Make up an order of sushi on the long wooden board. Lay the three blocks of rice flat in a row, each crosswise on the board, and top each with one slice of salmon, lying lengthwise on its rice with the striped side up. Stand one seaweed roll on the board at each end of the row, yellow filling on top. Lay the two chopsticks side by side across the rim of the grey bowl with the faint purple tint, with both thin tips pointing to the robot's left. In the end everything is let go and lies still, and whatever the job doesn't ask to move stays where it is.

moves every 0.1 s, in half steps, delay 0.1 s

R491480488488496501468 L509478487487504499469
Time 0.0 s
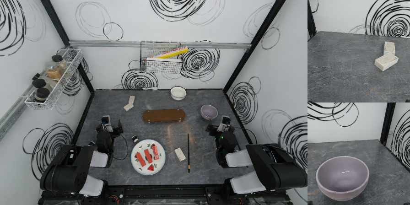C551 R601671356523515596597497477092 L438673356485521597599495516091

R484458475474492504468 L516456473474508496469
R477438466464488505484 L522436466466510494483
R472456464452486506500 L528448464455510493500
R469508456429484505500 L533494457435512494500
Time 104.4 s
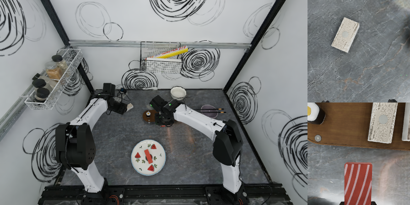C551 R516674357492594533599504512024 L451671378516588545592504460058

R519508586499502494490 L506526533495526497500
R523514583499504494490 L508528531493526498500
R521518583499504496490 L509528529493526498500
R518536572 L509530529493526498500
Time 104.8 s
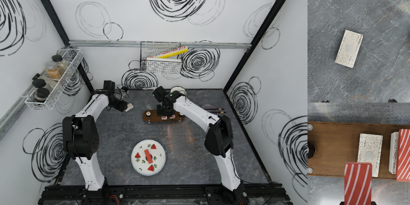C551 R518674372493594534600504509024 L451674386520588544587504451058

R515552562 L508532525493526496500
R510560539497500495490 L508532525493526496500
R502560526 L508532525493526496500
R496540517 L511524510491520496500
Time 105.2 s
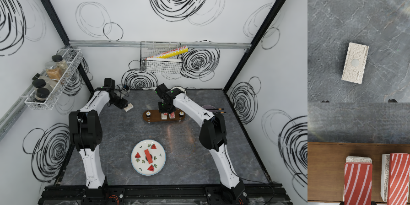C551 R521680379495595532600502508024 L450678393524588542582505442058

R494534516 L512524505491518496500
R495536514 L511522503490518494500
R497536513 L510522508492518494500
R497532513 L508522498492514494500
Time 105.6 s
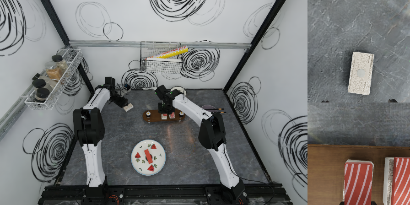C551 R521683380495594532600502508024 L450680398527588540577505436058

R497530511 L508522492490512494500
R499532511 L511520493490512494500
R500534508 L512518499492512494500
R500534508 L510522500492510494500
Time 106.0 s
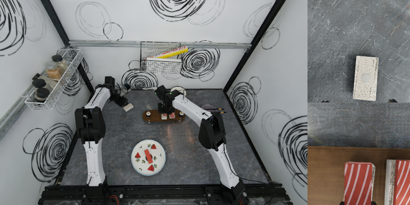C551 R521683381494594533600503508024 L450681401529587539574505433058

R500534508 L509522496490510494500
R500530510 L509520496490510494500
R500530510 L510516489490508494500
R500530508 L510514483490506494500
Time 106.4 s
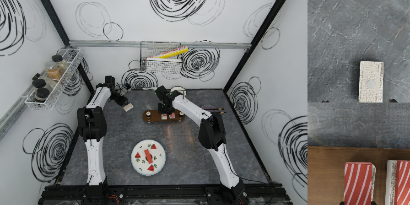C551 R521684381494594533600503508024 L450683403531587538572505431058

R502530508 L512514481490506494500
R502530508 L510512483493504496500
R501526506 L510512483493504496500
R503516505 L509512485493504496500
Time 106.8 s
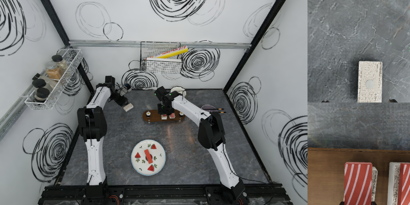C551 R520686381495594533600503508024 L450683403532587537571504430058

R503502505 L507512486493502496500
R503494503 L504512491493502498500
R503494503 L502510493
R502494501 L500508498
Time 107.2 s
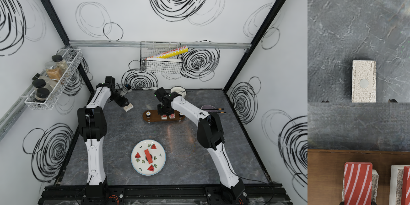C551 R520688382495595532600502508024 L451684401534588534570500429058

R502494500
R502496501 L499496504
R502496500 L499494504
R502496500 L499494504
R500496500 L499494504
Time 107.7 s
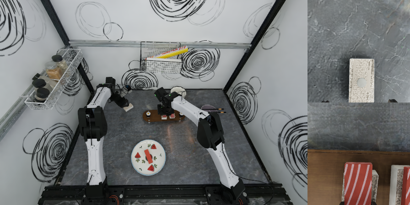C551 R521688382495595532600502508024 L451685400534588532570499429058

R500494502 L499496504
R500492502 L499496502
R499492502
R498494500
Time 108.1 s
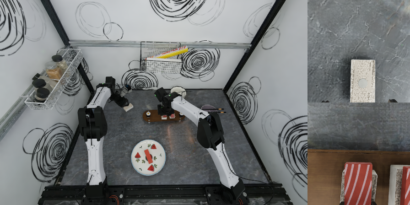C551 R521689382496595532600502508024 L451684401534588533570500429058

R498494500
R498494500
R498494500
R498494500
R498494500
R498494500
R498492500502500501518
R499492502502500501518 L500500500502498501500
R498492500502500501513
R498492500
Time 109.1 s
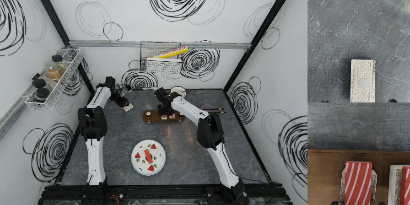C551 R521689382496595532600502508040 L451685401534588533570500429058

R498476499
R499460496 L500494500
R500436494 L500492500
R500420490 L500490500
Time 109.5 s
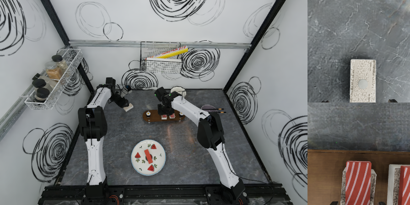C551 R521686382496594533600502508041 L451686401534588533570500429058

R514416482502500501509 L500486502
R530422472502498501509 L500484502
R552440462502498500505 L500486502
R567456461502498500500 L502488501
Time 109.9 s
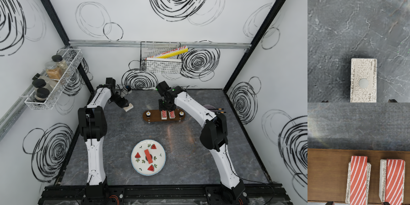C551 R522673380493593537600504508049 L451686401533588533571500429058

R574474467502498501500 L502494500
R572482476505496503500
R567486479507494504500
R561486479510492506500
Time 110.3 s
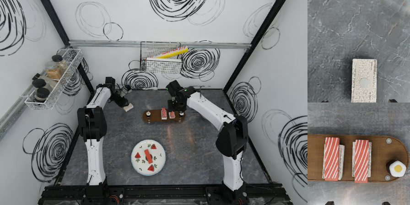C551 R536666374495592538600502507049 L451685401533588534571501430058

R559488479510492508500
R557488480510492508500
R557488482510492508500 L503520495498504500500
R557490480510490506500 L504536491498506500500
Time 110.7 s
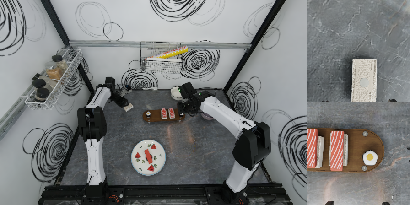C551 R548663369494590543600503508049 L451685401533588534571501430058

R558492477510490506500 L509550494500508500500
R558492477509490504500 L510554500500508500500
R558494477509490504500 L513544511504508499500
R558494477511488503500 L513544517506506499500
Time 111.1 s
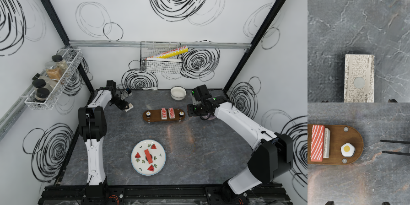C551 R561660364493587548600503509049 L451691399533589532571500429058

R533500485507490502500 L513544509502506500500
R528502489507490502500 L513552503498506499500
R523504492505490503500 L515552502496506499500
R530508486503490503500 L515554501494506500500
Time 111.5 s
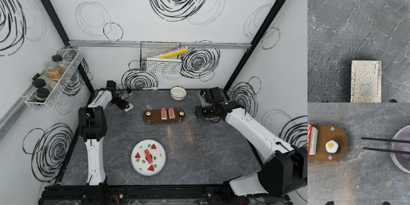C551 R570657361493585553599502510050 L451691401533587536571503429058

R520506491503492503500 L514556499493506498500
R513504493503490503500 L514554497491506498500
R507508494501490504500 L514550497493506498500
R511510493501492504500 L514550497494506500500
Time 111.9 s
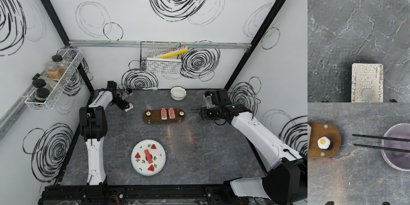C551 R575656359493583555599501512050 L451693402533587536570503429058

R509510496501494504500 L514548497494506500500
R505510495501494504500 L513548495493506498500
R505508497501494504500 L511550493491506498500
R505510497501494504500 L511552493491504498500
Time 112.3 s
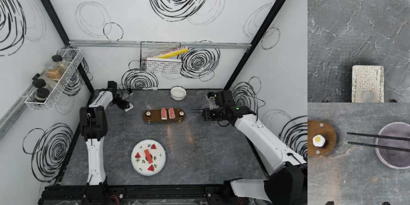C551 R579655358493583556599500512050 L452693402533587537570504429058

R505510497501494504500 L511552493491504498500
R498510499499494504500 L511550493491504498500
R492512502499494504500 L511544493491504498500
R490512502499494504500 L509526494496504499500
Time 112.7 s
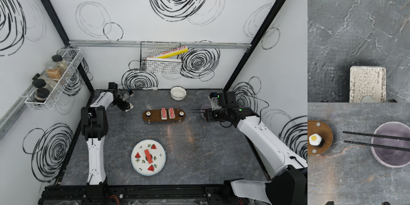C551 R581655357494582557599499512050 L452697402533588534570502429058

R490512502497494505500 L506504499
R490512502497494505500 L504492501
R490512502498494507500 L502492500
R492512502497496505500 L500492500
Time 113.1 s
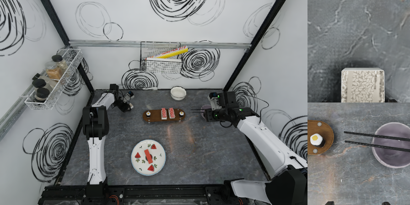C551 R580655357493582557599500513050 L453700401534588532569500428058

R494512501 L500494500
R496510501 L500492500
R498510500 L498492500
R498508500 L498494500
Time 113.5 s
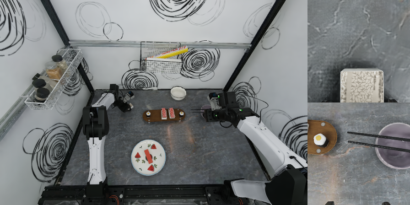C551 R580656357490582557599502515050 L453700401534588533569500427058

R500506502 L498494500
L500494500
L498494500
L498494500
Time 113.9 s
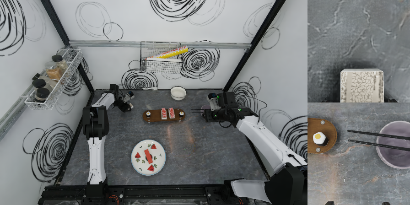C551 R579657357490583556599502515050 L453700401534588533569500427058

L500494500
L500494500
L500494500
L498494500
L498494500
L500494500
L500494500
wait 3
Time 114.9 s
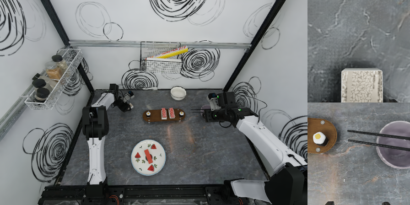C551 R579657357490583556599502515050 L453699401534588533569501427058

hold
L500502500498500500470
L500502500498500500470
L500502500498500500483
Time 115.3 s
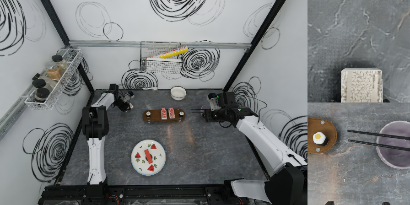C551 R579657357490583556599502515050 L453699401534588533569500427040

L499502502500500500492
L499502502500500500492
L499502502500500500492
L498484499
L495466497
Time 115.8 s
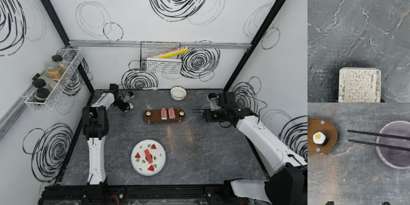C551 R579657357490583556599502515050 L453699401534588532569500427036

L495442495498496500490
L495418495499492502490
L514408488497482505490
L534410479493472506490
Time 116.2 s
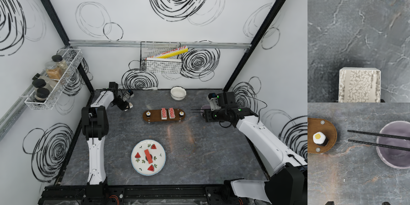C551 R579657357490583556599502515050 L453694400534589530570498428036

L556428470489464507490
L568448467487460507490
L567468465487454507490
L559480463487450507490
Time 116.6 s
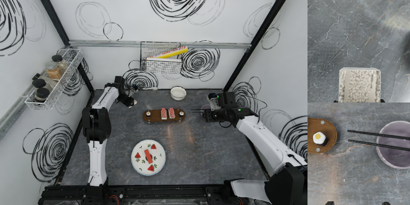C551 R579657357490583556599502515050 L464681396527591532578499437036

L556488461489446507490
L555488466494446508490
L556488470500446506490
L559488473503446505490
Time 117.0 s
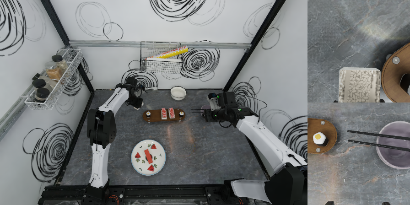C551 R579657357490583556599502515050 L477678390517594531588499453036

L558490475507444504490
L559490481511444503490
L560494483515444501490
L558496486518444500490
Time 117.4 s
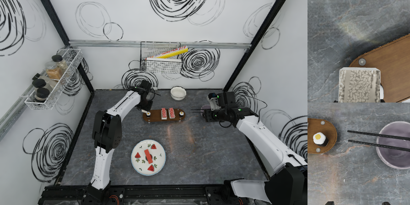C551 R579657358490582556599502515050 L491678383509594533596501472036

L557504488522444497490
L556510492524444496490
L532506504522454497490
L520516514522460497490
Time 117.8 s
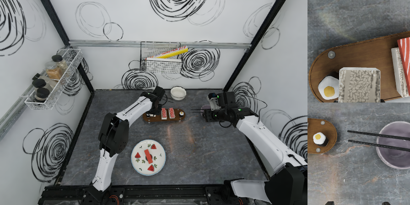C551 R579657358490582556599502515050 L504679378502592539600502491036

L511534518518466498490
L502544518516470500490
L499550519513478501490
L499554519509486502490
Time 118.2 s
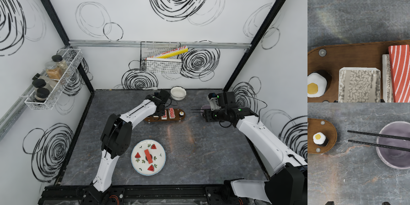C551 R579657358490582556599502515050 L507681378499590545600499504036

L495556520505490503490
L492552518505492505490
L489550515503492505490
L489548515503492505490
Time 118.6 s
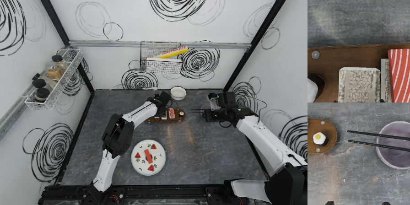C551 R579657358490582556599502515050 L508684379499589546600498506036

L487550516503492505490
L487552514504492507490
L486554512502492508490
L487546514502494508490
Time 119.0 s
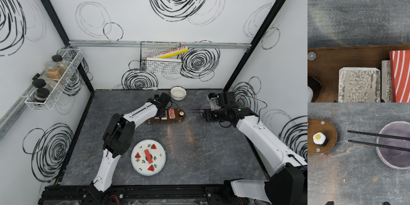C551 R579657358490582556599502515050 L508686379499588547600497506036

L484540512501494506490
L486534512503494505490
L488532509503494505490
L488532509501494506490
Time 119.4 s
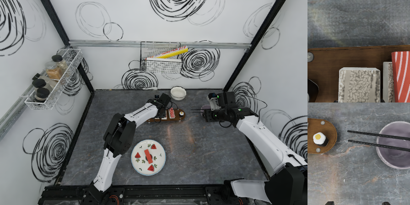C551 R579657358490582556599502515050 L509688380499588547600498507036

L486532510501494506490
L489528507501494506490
L491520504501496504490
L493508504
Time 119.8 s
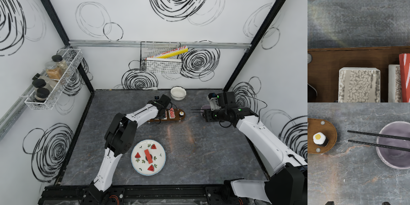C551 R579657358490582556599502515050 L508691380497588547600500508036

L497500503
hold
hold
hold
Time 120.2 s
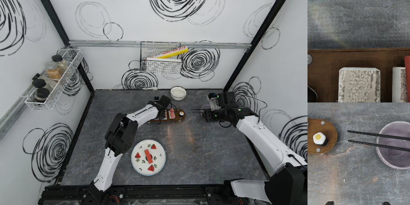C551 R579657358490582556599502515050 L508692380496588547600500509036

hold
R481506488496498501494 L498496500500500500514
R462510481493494504494 L498496500500500500512
R448516472489494505500 L498496500500500500508
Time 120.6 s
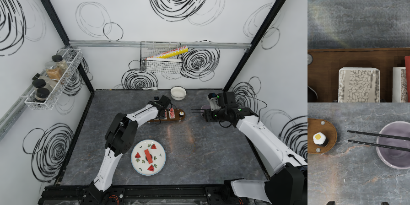C551 R579657357490583555599502515046 L507692380496588547600500509043

R438520466485494506500 L498496500
R439522464483496504500 L497478497
R443522463481496505500 L499462494
R445522462480498503500 L499438488
